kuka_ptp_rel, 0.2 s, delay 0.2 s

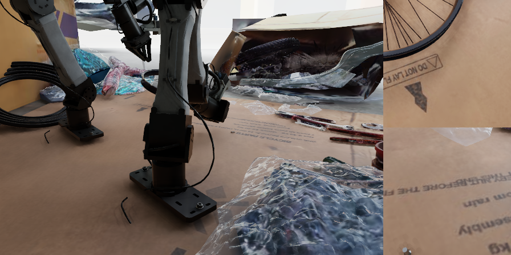R joints 39 109 35 42 24 13, 373 -13 38, 86 18 -48, 21 -98 0, 4. L joints 13 67 64 -59 6 12, 276 275 201, 48 0 -88, -1 -100 0, 25. Camera -290 -638 321, 61 72 -34, 76 -65 0

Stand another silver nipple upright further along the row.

R: PTP_REL {A1 -0.18, A2 1.94, A3 -0.26, A4 1.18, A5 -0.20, A6 0.26}
R: GRIP(2.2)
L: GRIP(26.3)
